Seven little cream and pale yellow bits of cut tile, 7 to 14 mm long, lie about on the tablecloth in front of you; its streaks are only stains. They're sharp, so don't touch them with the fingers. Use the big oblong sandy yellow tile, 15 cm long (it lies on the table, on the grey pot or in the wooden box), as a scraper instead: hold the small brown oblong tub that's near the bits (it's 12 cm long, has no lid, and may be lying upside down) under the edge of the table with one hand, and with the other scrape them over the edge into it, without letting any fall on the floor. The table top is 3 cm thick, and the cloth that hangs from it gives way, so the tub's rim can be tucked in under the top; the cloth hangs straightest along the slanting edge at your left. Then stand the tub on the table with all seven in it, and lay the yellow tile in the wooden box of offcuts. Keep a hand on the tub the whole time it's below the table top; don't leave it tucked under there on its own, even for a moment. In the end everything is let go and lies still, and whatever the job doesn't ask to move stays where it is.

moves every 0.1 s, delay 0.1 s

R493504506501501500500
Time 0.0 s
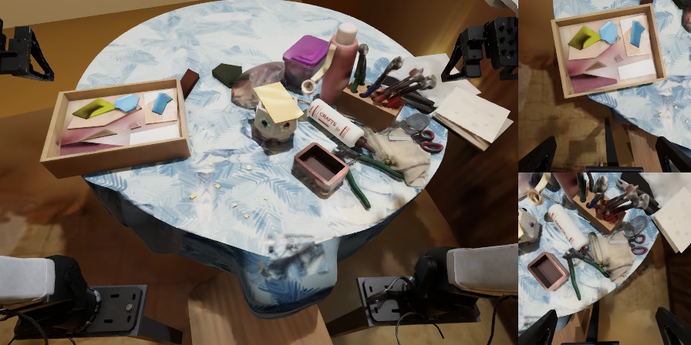C555 R588560345499588547600499503095 L409562340499589545600499505095

R486507513
R469515520501498500500
R459519525501497500500
R448527528500495500500
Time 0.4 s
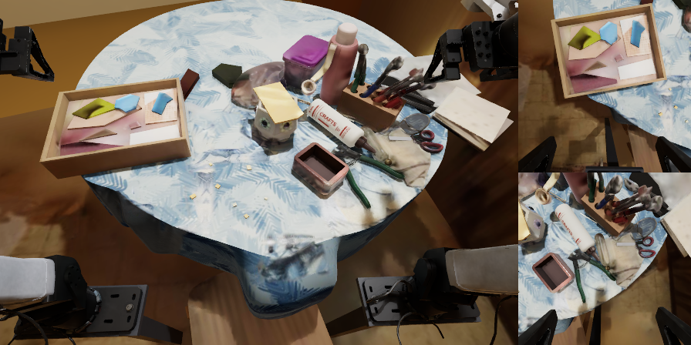C555 R580564348497588547600499508095 L409562340499589545600499505095

R443531531499495500500
R441532533499494500500
R440531534499494500500
R440531533499494500500
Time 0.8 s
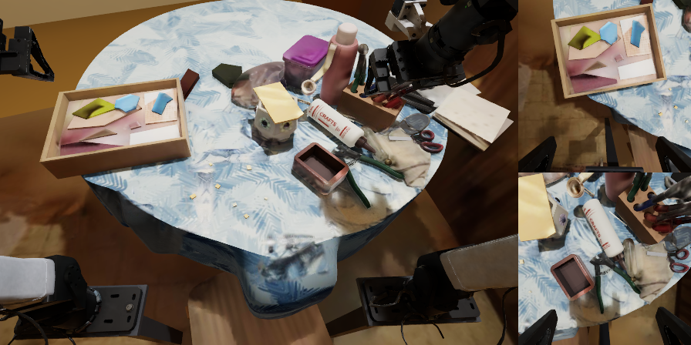C555 R560576355492591541598500520095 L409562340499589545600499505095

R439531532499494500500
R439530531499494500500
R439526532500493500500
R443520532502494501500
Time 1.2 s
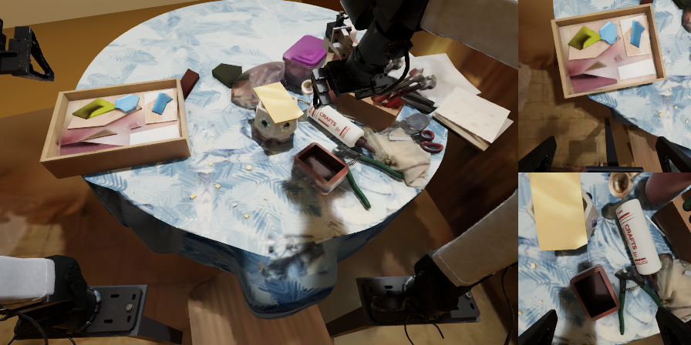C555 R540590363490594533595500531095 L409562340499589545600499505095

R448517530502494501500
R459512524502496501500
R467508520502497501500
R481501513
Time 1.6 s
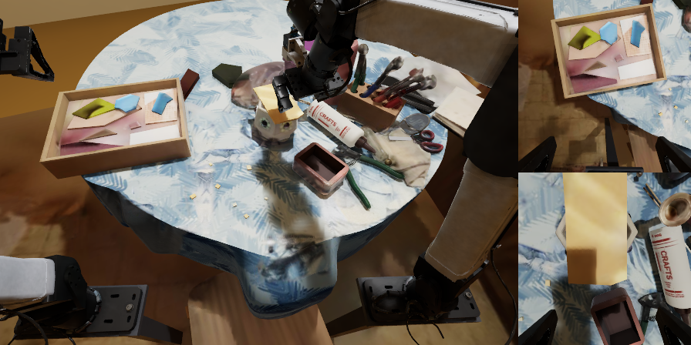C555 R524598371487594530592500538095 L409562340499589545600499505095

R490497508
R496494505
R497494505
R497494504
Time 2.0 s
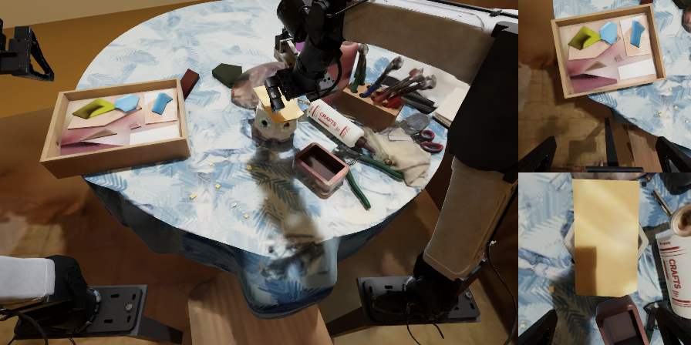C555 R521599372487594530592500539095 L409562340499589545600499505095

R497494504
R497496503
R498498502
hold
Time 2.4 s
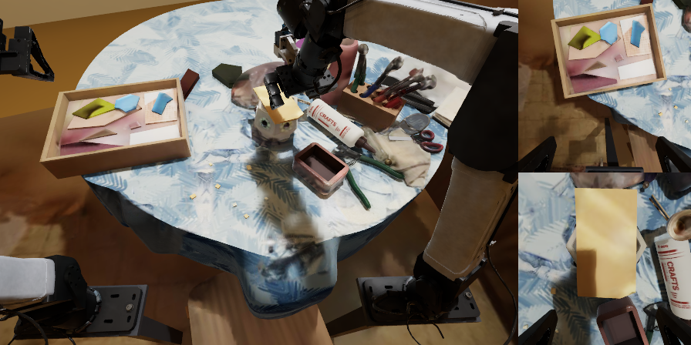C555 R520598373486594532592501539095 L409562340499589545600499505095

hold
hold
hold
hold
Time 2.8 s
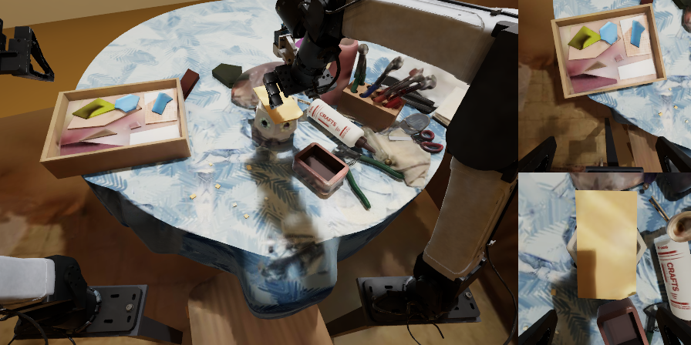C555 R520598373486594532592500539095 L409562340499589545600499505095

hold
R498507503
R496514507501500501500
R496522509
R497527508501500500500
R500529505
R500527504
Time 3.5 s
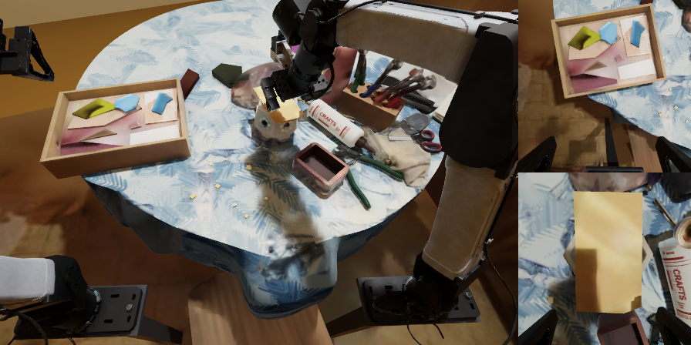C555 R519603376486593533592500539095 L409562340499589545600499505095

R501522503499500500500
R501519503
R502514501
R503511499
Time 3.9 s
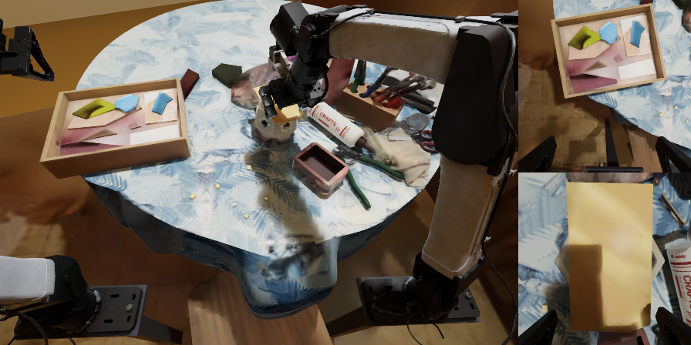C555 R518609377486593533592500538095 L409562340499589545600499505095

R504508499
R504508498
R504508498
R504508497
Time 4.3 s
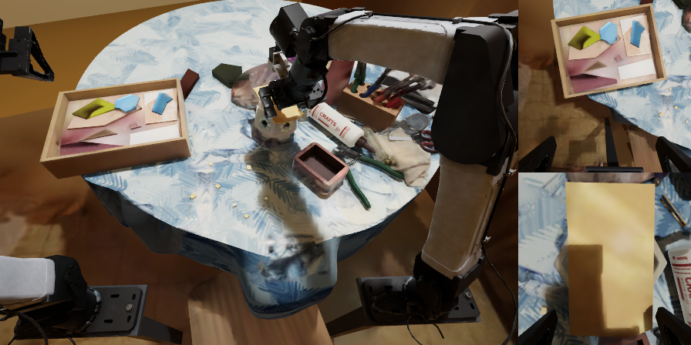C555 R518609377486593533592500538095 L409562340499589545600499505095

R503506498
R501503498
hold
hold
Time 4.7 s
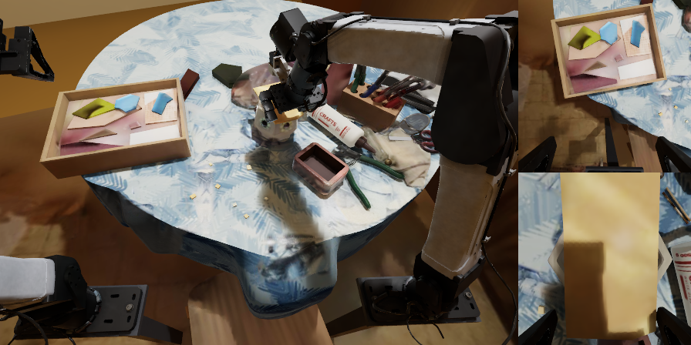C555 R518611376487594532592500538095 L409562340499589545600499505095

hold
hold
hold
R501499501500500499460
R500499500500500499460
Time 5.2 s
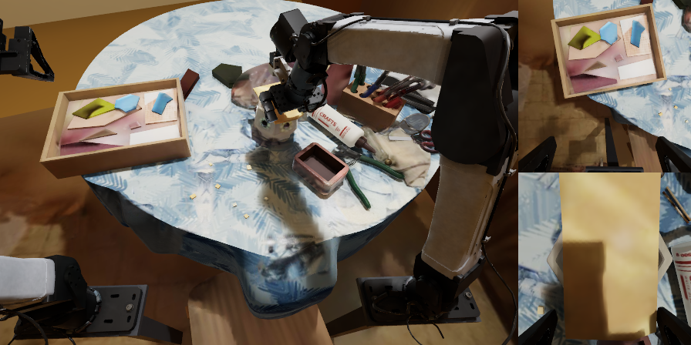C555 R519611376487594532592500538087 L409562340499589545600499505095

R500499500500499499460
R500499500500499500460
R500499500500499500460
R499490496498504499490
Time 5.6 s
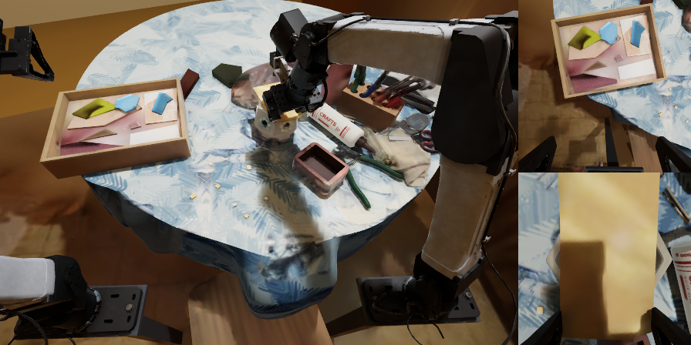C555 R519611376487594532592500539080 L409562340499589545600499505095

R499480492496508498490
R473474490498511499490
R448471491501513501490
R425488489503512503490
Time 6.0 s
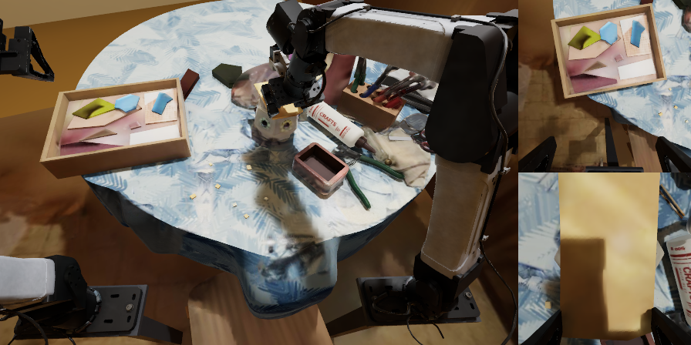C555 R515606375489595530594500534080 L409562340499589545600499505095

R419505487503513504490
R432532488501514502490
R443547492501514501490
R458552497502513501490
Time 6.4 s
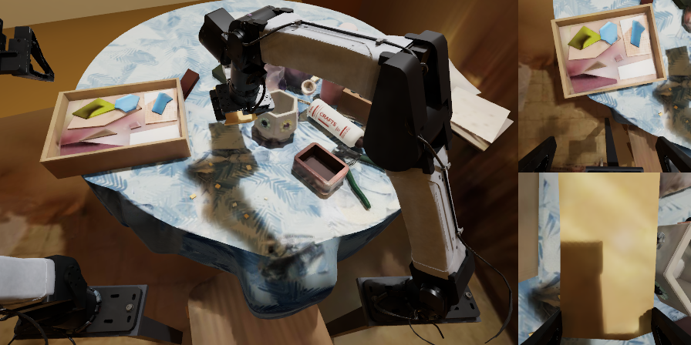C555 R488611369488594531595502530080 L409562340499589545600499505095

R465548503505511503490
R478536508506508503490
R488530509506506503490
R496524507505505501490
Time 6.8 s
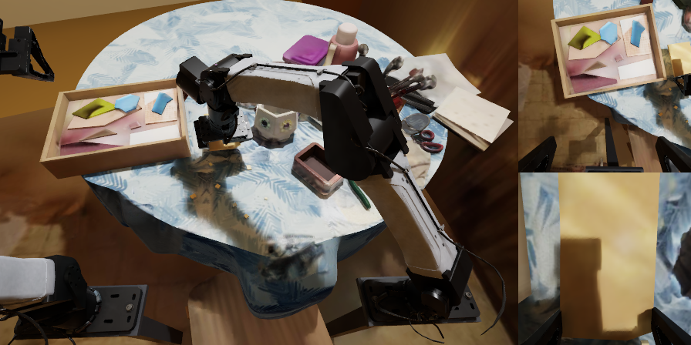C555 R480629367491595529597501524080 L409562340499589545600499505095

R499521505504504500490
R498512506504504500490
R498505506504503501490
R498503505504503500490
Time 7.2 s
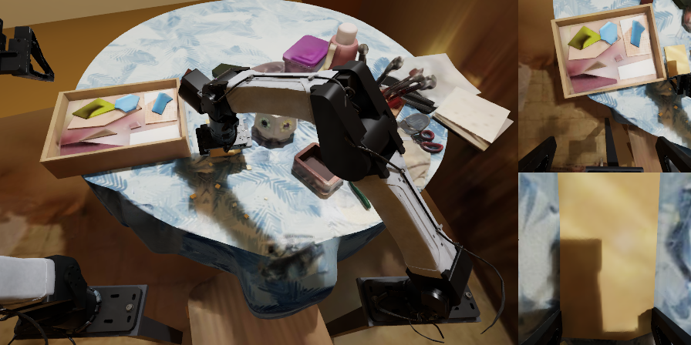C555 R480634367492595530597501522080 L409562340499589545600499505095

R499502504503503500490
R500502503503503500490
R500502503503503500490
R500502502503502500490
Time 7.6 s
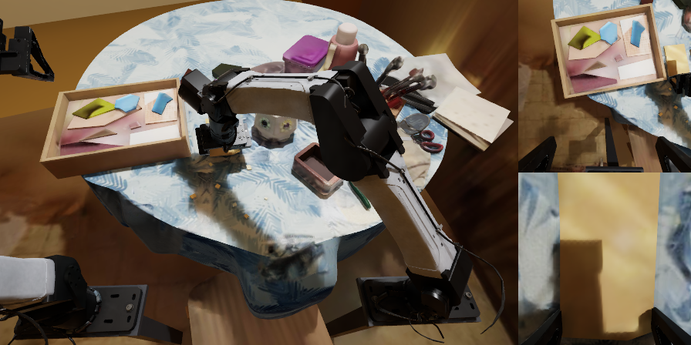C555 R479635368491595531598502522080 L409562340499589545600499505095

hold
hold
hold
hold
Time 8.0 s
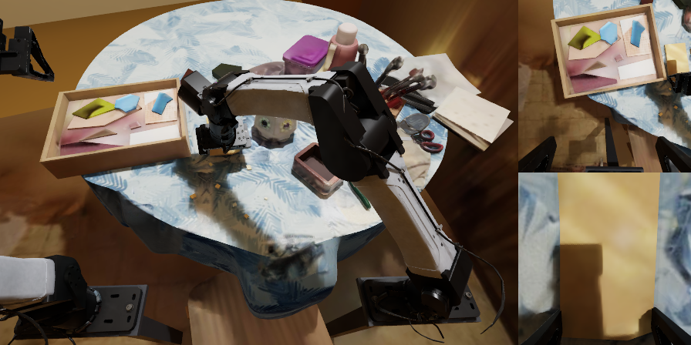C555 R479635368492594534598502520080 L409562340499589545600499505095

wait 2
R501500498
R501500498
R501500498
R501500498
R501500498499500499514
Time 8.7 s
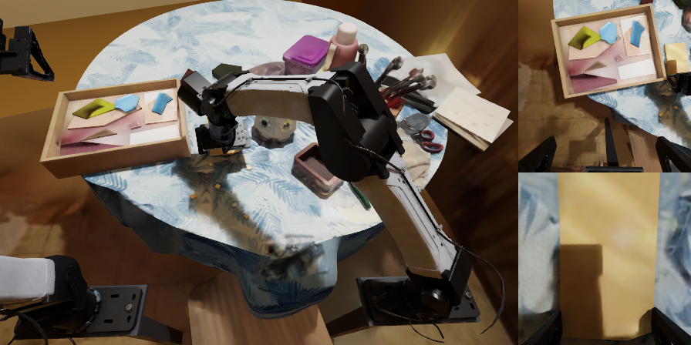C555 R479635369492594534598502520080 L409562340499589545600499505095

R501500498499500499512
R501500498499500499511
hold
hold
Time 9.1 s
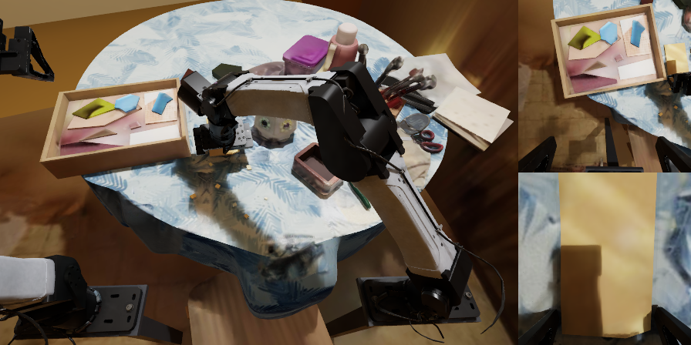C555 R479635369492594534598501519092 L409562340499589545600499505095

hold
R498487500500499500500
R497475501500498501500
R500460502504496503500
R503449504508494507500
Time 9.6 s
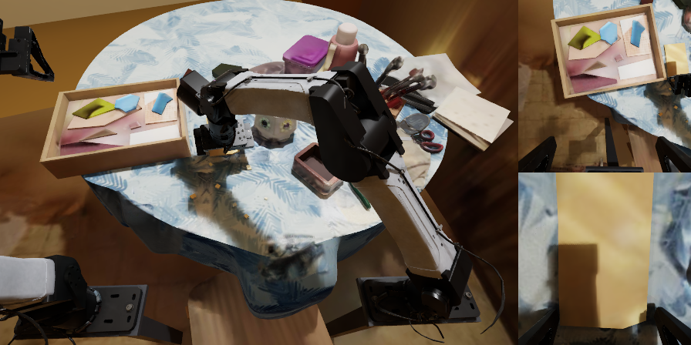C555 R480633367494594532598499520092 L409562340499589545600499505095

R513451500510491508500
R519454499512489510500
R521463498514488511500
R523471499514487511500
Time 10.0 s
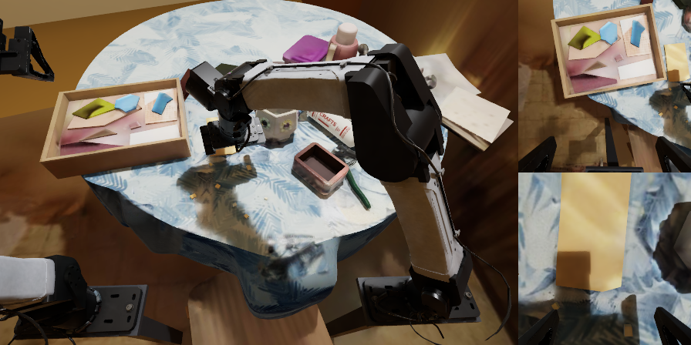C555 R487625362491593535596499528092 L409562340499589545600499505095

R525473499515485512500
R526471499516483513500
R529468496517481514500
R530466493518479515500
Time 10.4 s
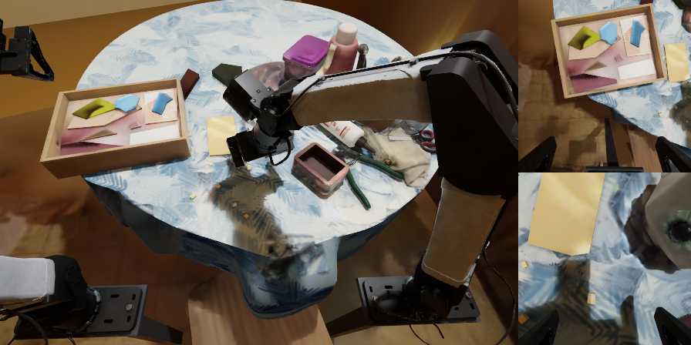C555 R504623354481590540591500542092 L409562340499589545600499505095

R536467489519477515500
R541469485519476515500
R542470486519478514500
R540470487519480513500
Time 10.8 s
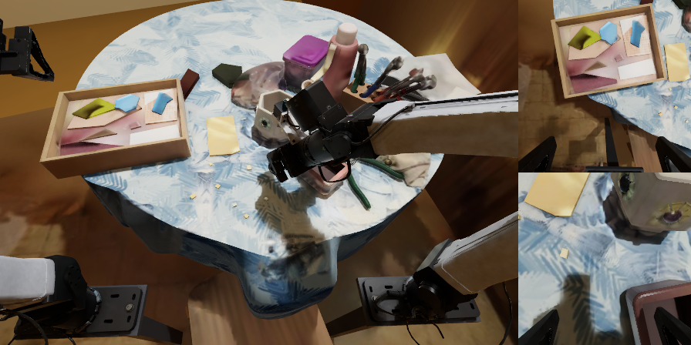C555 R524619345467583545583502556092 L409562340499589545600499505095

R528471494518484511500
R521475498516487510500
R506480503512490508500
R498484504509492506500
